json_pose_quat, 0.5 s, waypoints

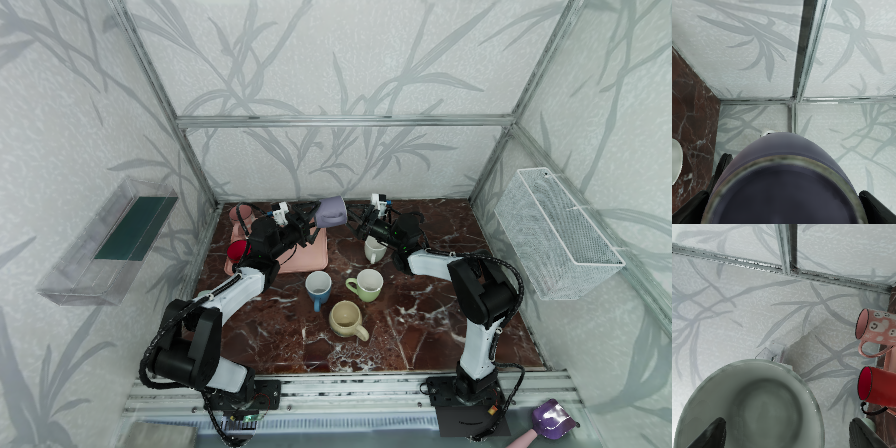R 433 12 266, 45 88 16, 21 7 -98, 66. L 410 98 289, 71 -70 1, 0 1 100, 81. Camera -128 51 889, 64 -1 -77, -2 -100 0
{"right": {"position": [0.433, 0.012, 0.266], "rotation": [0.725, -0.640, 0.102, -0.234], "gripper": 0.066}, "left": {"position": [0.410, 0.098, 0.289], "rotation": [0.656, 0.649, 0.273, 0.271], "gripper": 0.081}}

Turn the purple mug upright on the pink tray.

{"right": {"position": [0.439, 0.040, 0.254], "rotation": [0.716, -0.649, 0.122, -0.224], "gripper": 0.027}, "left": {"position": [0.410, 0.100, 0.289], "rotation": [0.655, 0.651, 0.272, 0.270], "gripper": 0.039}}
